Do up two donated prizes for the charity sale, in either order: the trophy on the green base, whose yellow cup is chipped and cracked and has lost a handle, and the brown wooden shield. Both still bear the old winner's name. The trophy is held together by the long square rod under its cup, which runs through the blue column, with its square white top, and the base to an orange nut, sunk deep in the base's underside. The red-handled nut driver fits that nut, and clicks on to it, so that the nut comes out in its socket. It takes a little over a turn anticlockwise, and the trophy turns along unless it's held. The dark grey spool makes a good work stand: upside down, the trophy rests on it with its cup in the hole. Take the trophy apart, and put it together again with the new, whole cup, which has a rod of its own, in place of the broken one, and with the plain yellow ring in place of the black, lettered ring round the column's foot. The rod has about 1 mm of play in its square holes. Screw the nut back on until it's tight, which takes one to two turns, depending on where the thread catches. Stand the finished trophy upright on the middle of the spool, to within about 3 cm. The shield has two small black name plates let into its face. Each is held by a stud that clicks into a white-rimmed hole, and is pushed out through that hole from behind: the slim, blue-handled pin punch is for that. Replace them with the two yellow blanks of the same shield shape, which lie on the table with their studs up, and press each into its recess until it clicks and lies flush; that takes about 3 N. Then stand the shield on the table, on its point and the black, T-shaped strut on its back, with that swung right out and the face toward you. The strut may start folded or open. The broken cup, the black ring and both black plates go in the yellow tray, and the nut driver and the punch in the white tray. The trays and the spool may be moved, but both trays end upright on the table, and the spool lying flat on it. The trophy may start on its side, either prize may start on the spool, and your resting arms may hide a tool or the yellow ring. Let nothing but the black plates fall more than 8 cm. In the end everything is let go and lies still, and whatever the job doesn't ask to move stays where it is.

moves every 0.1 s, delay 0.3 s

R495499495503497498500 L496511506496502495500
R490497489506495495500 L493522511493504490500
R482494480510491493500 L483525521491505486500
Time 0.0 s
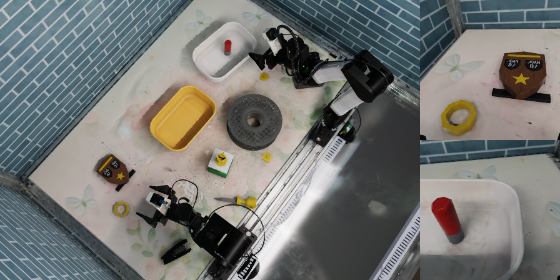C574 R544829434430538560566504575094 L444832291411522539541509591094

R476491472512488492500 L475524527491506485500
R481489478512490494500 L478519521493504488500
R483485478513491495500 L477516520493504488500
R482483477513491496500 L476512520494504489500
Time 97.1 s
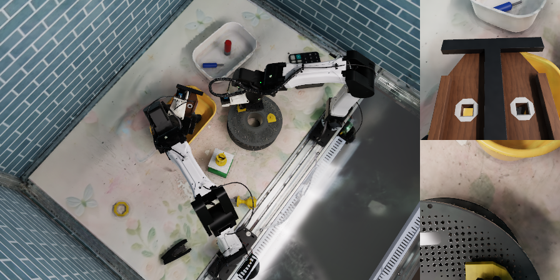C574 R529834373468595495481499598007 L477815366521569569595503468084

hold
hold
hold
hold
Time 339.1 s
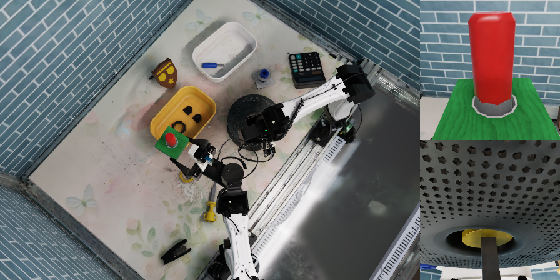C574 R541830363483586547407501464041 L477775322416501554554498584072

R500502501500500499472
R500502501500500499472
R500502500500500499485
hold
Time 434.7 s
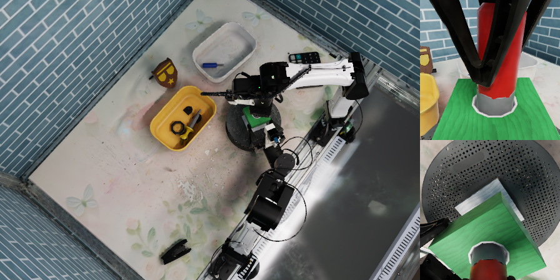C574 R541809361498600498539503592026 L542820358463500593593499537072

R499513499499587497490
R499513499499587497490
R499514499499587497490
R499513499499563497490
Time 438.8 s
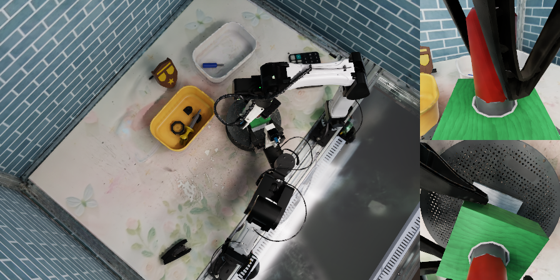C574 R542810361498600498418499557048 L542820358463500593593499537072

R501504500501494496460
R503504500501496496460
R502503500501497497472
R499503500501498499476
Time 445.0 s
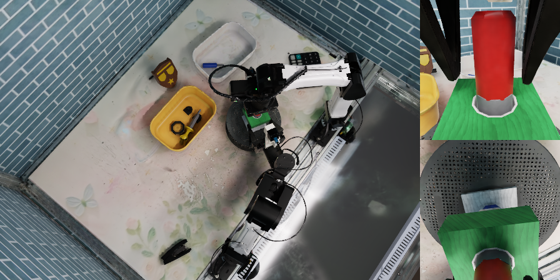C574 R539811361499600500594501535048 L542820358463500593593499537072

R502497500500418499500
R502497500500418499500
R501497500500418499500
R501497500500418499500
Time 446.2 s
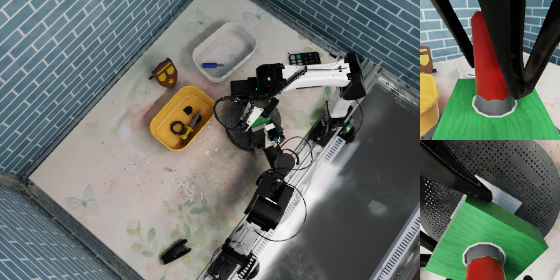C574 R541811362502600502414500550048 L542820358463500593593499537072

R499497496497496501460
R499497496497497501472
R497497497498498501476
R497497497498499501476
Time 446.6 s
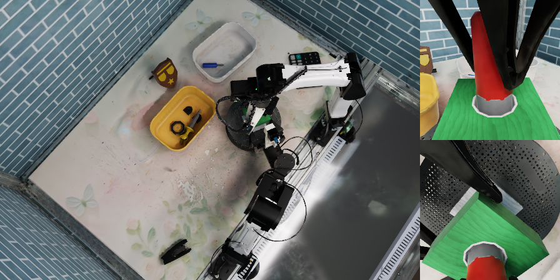C574 R541811362502600502410501543027 L542820358463500593593499537072

R497497497498499501476
R497498497
R497500497
R497501498498523501490
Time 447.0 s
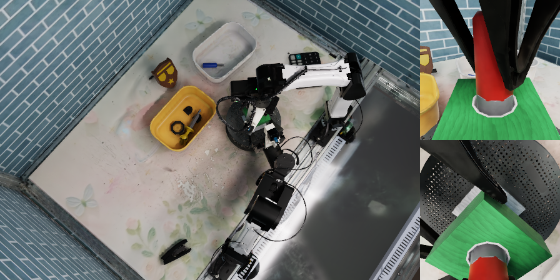C574 R542810362502600502409501542026 L542820358463500593593499537072

R497501498498546501490
R497501498498565501490
R497501497498574501490
R497501497498579501490
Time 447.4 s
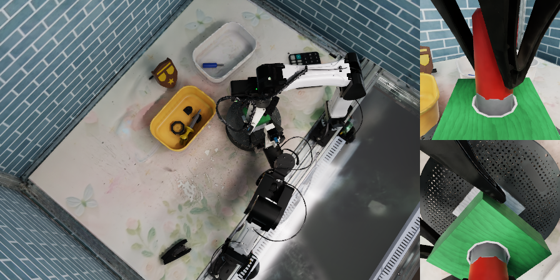C574 R542810361502600501415501553026 L542820358463500593593499537072

R497501498498582501490
R497501498499583501490
R497501499499584501490
R497502499499584501490
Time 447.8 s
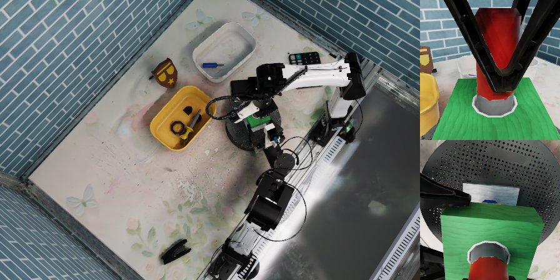C574 R542810361503600500470501595026 L542820358463500593593499537072

R496502500500584501490
R497502500500584501490
R497502501500584501490
R497502502500585501490
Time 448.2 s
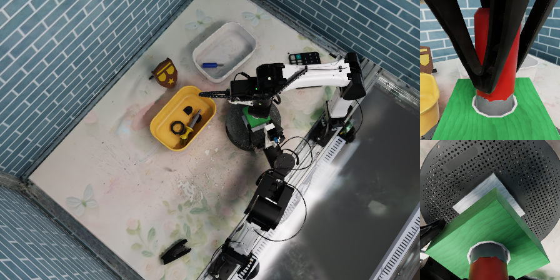C574 R541810360502600498545501589026 L542820358463500593593499537072

R497502502501585501490
R498502501501585501490
R499502502501584501490
R499502502501562501490
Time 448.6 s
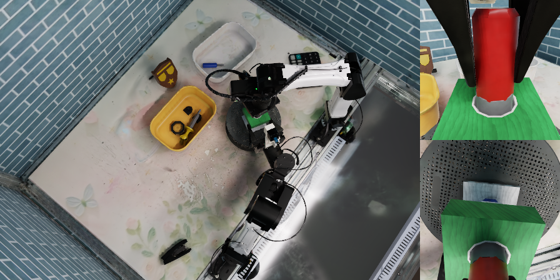C574 R540810360501600497595500531026 L542820358463500593593499537072

R499502502501539501490
R499502502501521501490
R499502502501512501490
R499502502501507501490
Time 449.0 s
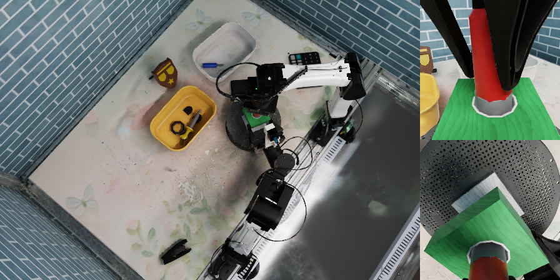C574 R540810361500600498596500472026 L542820358463500593593499537072

R499502502501505501490
R499502502501503501490
R500502502
R500501502
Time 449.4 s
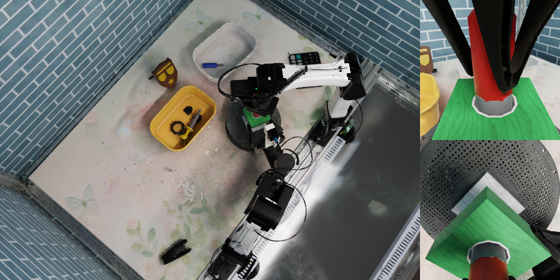C574 R540810361499600498592500460026 L542820358463500593593499537072

hold
R500500502501499501524
R500500501501499500524
R501500501501499500521
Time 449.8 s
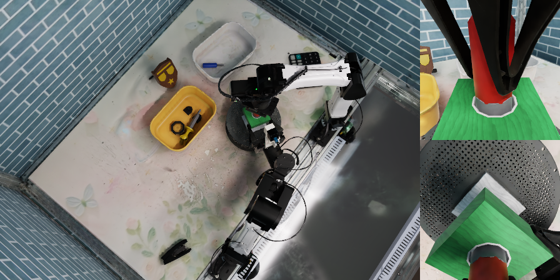C574 R540811361499600498591500458026 L542820358463500593593499537072

R504499502
R505499502
R505499502
R505500501
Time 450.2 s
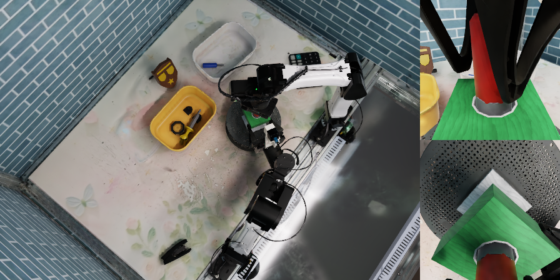C574 R538811361497600498591502458048 L542820358463500593593499537072

R505499501501477498500
R504499501501455499500
R502499501501436500500
R501499500501427500500
R501499499501422500500
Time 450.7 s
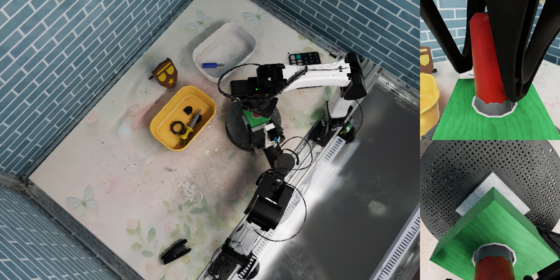C574 R539811361498600499596501472048 L542820358463500593593499537072

R500499499501420501500
R499499500501419501500
R499499500500418501500
R499499500500418501500
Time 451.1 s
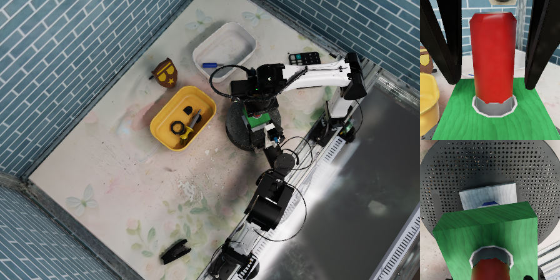C574 R540811361499600498594501533048 L542820358463500593593499537072

R498499499500418501500
R498499498500418501500
R497499498500418501500
R497499498500418501500
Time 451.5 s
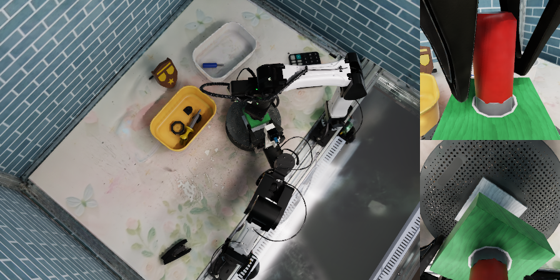C574 R541811360501600498535501594048 L542820358463500593593499537072

R497499498499418501500
R497499498499418500500
R497499498499417500500
R497499497499440500500
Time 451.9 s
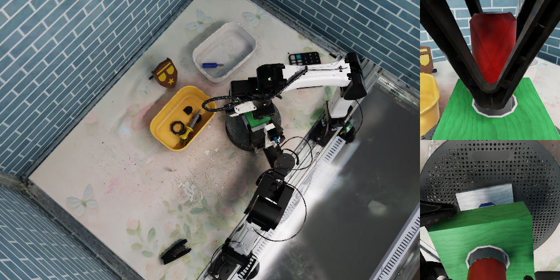C574 R541811361502600500459501591048 L542820358463500593593499537072

R497499497498462501500
R497499497498481501500
R497499497498490501500
R497499496498495501460
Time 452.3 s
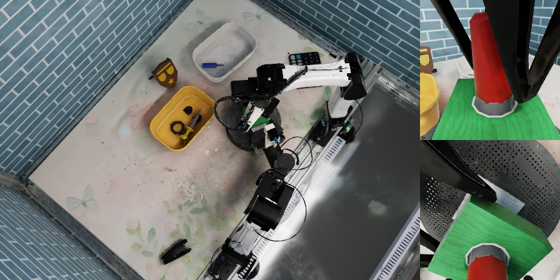C574 R542811362502600502413501549048 L542820358463500593593499537072

R498499496498497501460
R497499497498499501472
R497499497498500501476
R497499497498501501476
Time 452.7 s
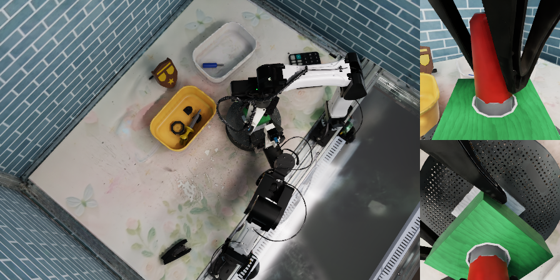C574 R542811362502600502409501542025 L542820358463500593593499537072

R497499497498501501476
R498500497
R497501497
R498501497498523501490
R498501497498546501490
R498502497498564501490
R497502498498574501490
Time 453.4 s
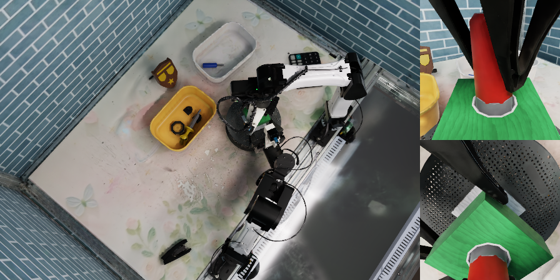C574 R542811362502600501409501542025 L542820358463500593593499537072

R497502498498579501490
R498502498498581501490
R498502498499582501490
R497502499499583501490
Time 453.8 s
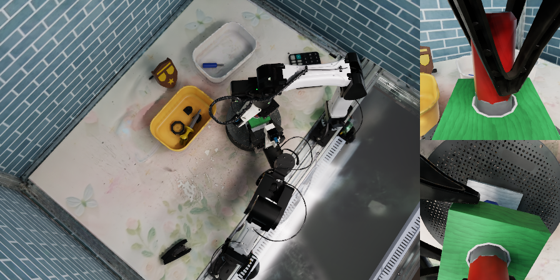C574 R542811361502600500453501588026 L542820358463500593593499537072

R497502499499584501490
R497502500499584501490
R497502500500584501490
R497502501500585501490
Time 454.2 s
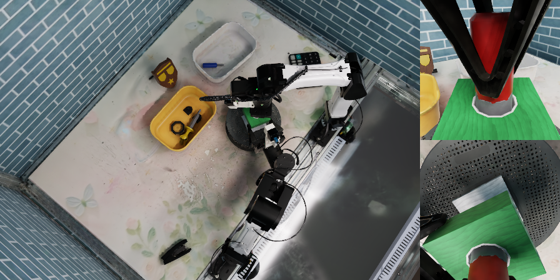C574 R541811360502600499518501598026 L542820358463500593593499537072

R498502501500585501490
R498502502501585500490
R498502503501585500490
R498502503501584500490
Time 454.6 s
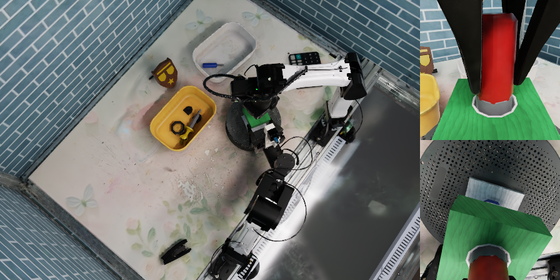C574 R540811360501600497587501549026 L542820358463500593593500537072

R498502502501562501490
R498502502501539501490
R499502503502521501490
R499502503502513501490
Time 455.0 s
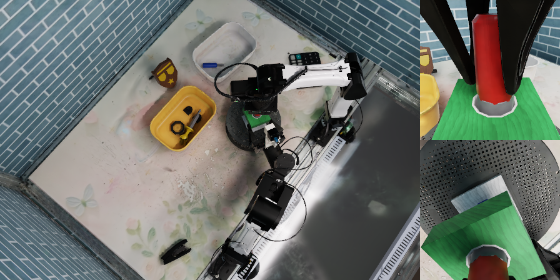C574 R540811361500600498597500476026 L542820358463500593593500537072

R499502503502509501490
R499502502502507501490
R499502502501505501490
R500500500500500500490
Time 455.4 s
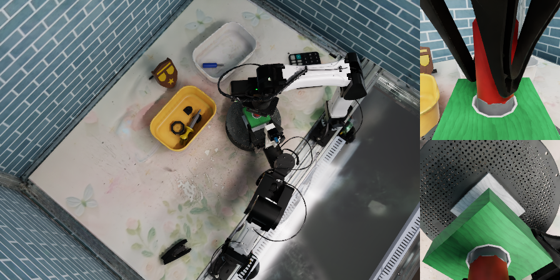C574 R540811361499600498593500463026 L542820358463500593593500537072

R500500500500500500490
hold
hold
R500500500500499500524
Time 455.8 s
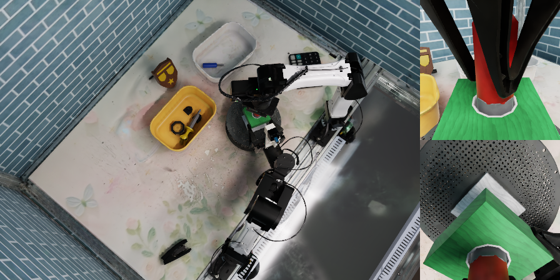C574 R540811361499600498591500460026 L542820358463500593593500537072

R500500500500499500524
R500500500500499500521
R503500501
R504500501501497498500
R504500501501497498500
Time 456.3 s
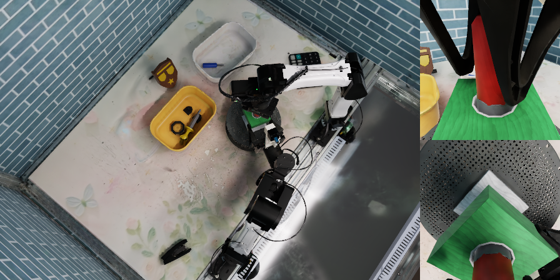C574 R539811361497600498591502458048 L542820358463500593593500537072

R504500501501498498500
R504500501501475499500
R500500500500500500500
R500500500500500500500
R500500500500505500500
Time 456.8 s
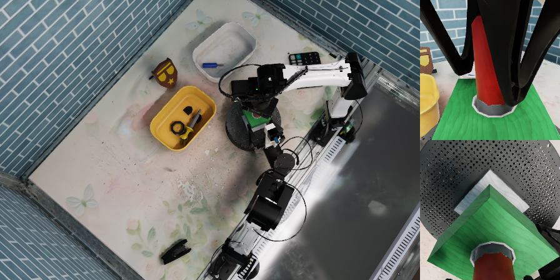C574 R539811361498600498593501462048 L542820358463500593593500537072

hold
hold
hold
hold
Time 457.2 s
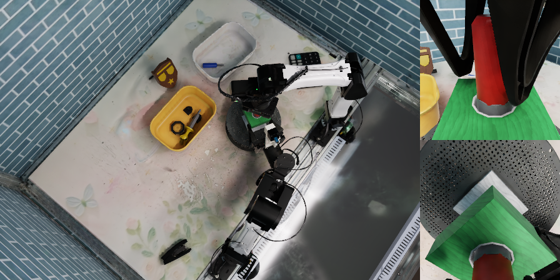C574 R539811361498600497593501464048 L542820358463500593593500537072

hold
hold
R500500500500478501500
R500500500501456501500
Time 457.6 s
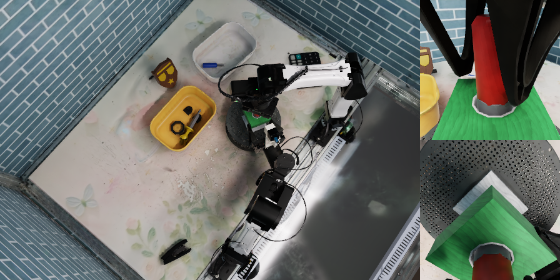C574 R539811361498600498593501463048 L542820358463500593593500537072

R500500500501437501500
R500500500501427502500
R500500500501422502500
R500500500502420502500
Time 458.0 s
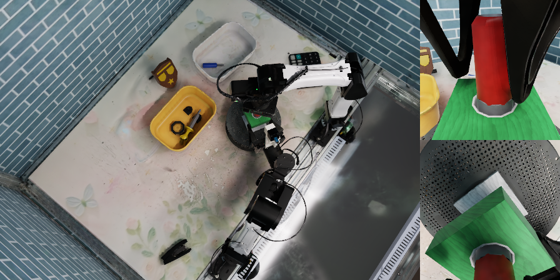C574 R539811360498600497599502490048 L542820358463500593593500537072

R500500500502419502500
R500500500502418502500
R500500500501418502500
R500500500501417502500
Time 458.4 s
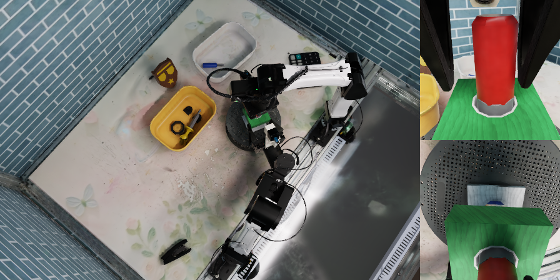C574 R539811360498600497581503559048 L542820358463500593593500537072

R500500500501417502500
R500500500501417502500
R499500500501418502500
R499500500501418502500
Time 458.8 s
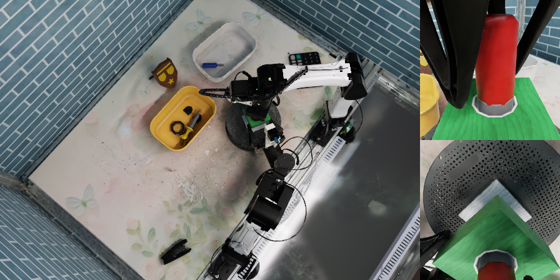C574 R540811360499600497526503596048 L542820358463500593593500537072

R499500500501418502500
R499500500501418502500
R500499501502439501500
R500498502502461500500
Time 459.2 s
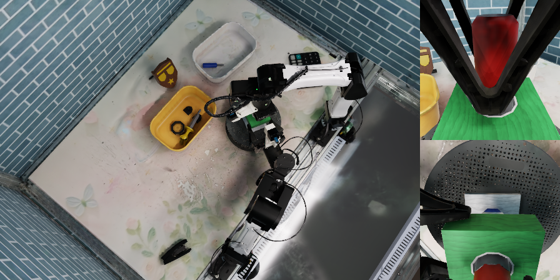C574 R541811360500600498443502582048 L542820358463500593593500537072

R501497502502479500500
R501497502501489500500
R500497501501493500460
R499497500501495500460
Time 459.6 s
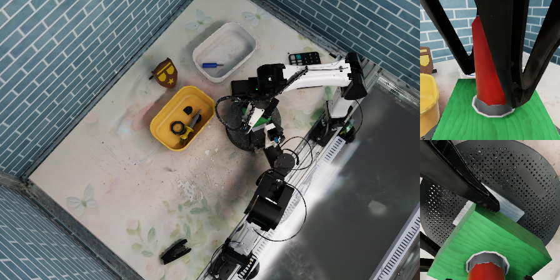C574 R541811361501600499412501548048 L542820358463500593593500537072

R499497500500496500472
R499497500500497500475
R499497500500497500475
R499497500500498500475
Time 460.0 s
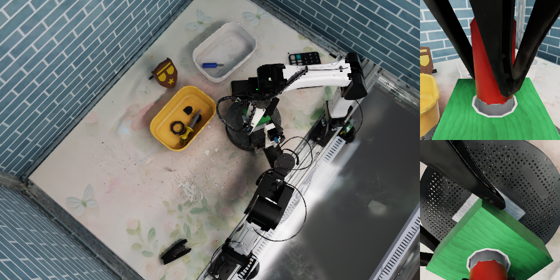C574 R541811361501600500411501545026 L542820358463500593593500537072

R499498500
R499500500
R499502500500523500490
R499503501500545499490
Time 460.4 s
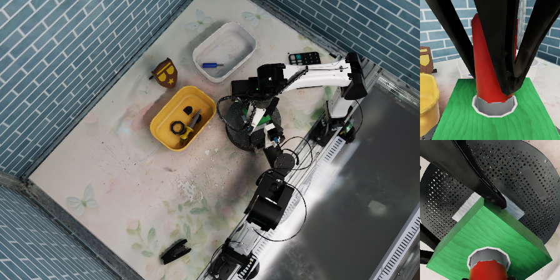C574 R541810361501600500409501542026 L542819358463499593593499537072

R499503500500564499490
R500500500500500500490
R500500500500500500490
R500500500500494500490
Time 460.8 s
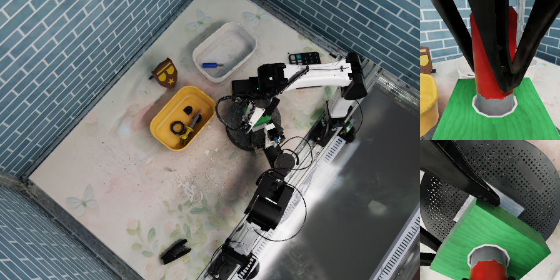C574 R542810361501600500423501564026 L542820358464500593593499536072

hold
hold
R500501500500508500490
R500501500500514500490
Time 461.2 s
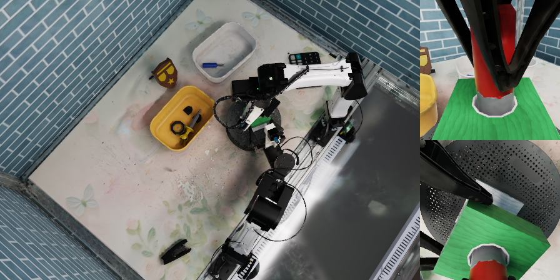C574 R542810361501600500422501563026 L542820358464500593593499536072

R500501500500518500490
R500501500500521500490
R500501500500523500490
R500500500500500500490
R500500500500500500490
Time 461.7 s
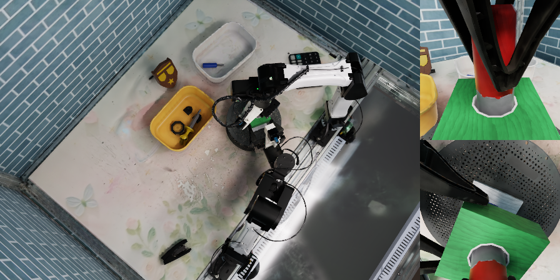C574 R542810361501600500428501570026 L542820358464500593593499536072

hold
hold
hold
R500500500500496500490 L499504500498500501490
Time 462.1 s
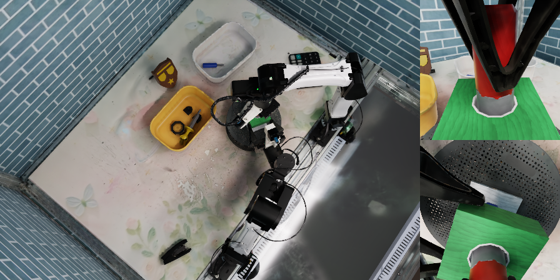C574 R542810361501600500432500573026 L542819358464500593593499536072

R500500500500491500490 L499508499496500502490
R500500500500491500490 L499515499493500504490
R500500500500493500490 L499521498490500506490
R500500500500496500490 L499522498489500506490
L499526498488500507490
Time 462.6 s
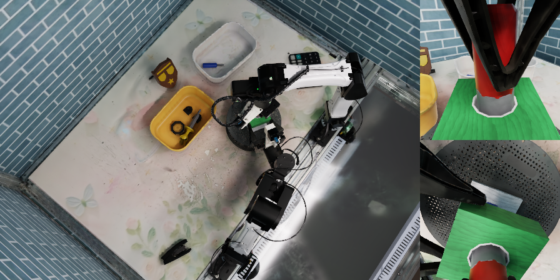C574 R542810361501600501428500570026 L542819358464500593593499536072

L498529497487500508490
L498529497487500508490
L498531497486500508490
L498532497485500509490
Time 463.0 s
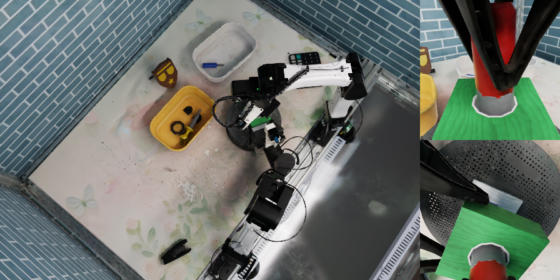C574 R542810361501600501426500568026 L542820358464500593593500536072

L498532497485500509490
L498532496485500508490
R500498500 L498532496486500508490
R500495500 L498532496486500509490
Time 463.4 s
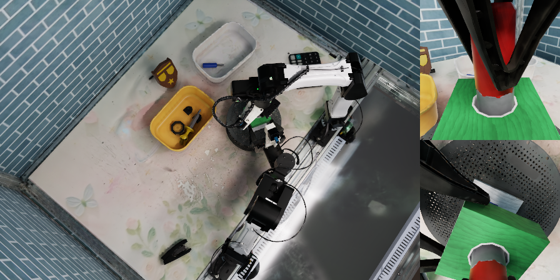C574 R542810361501600501426500567026 L542820358464500593593500536072

R500494500 L498532497486500509490
R500494500 L498532496486500509490
R500495500 L497532496486500509490
R500497500 L498532497486500509490
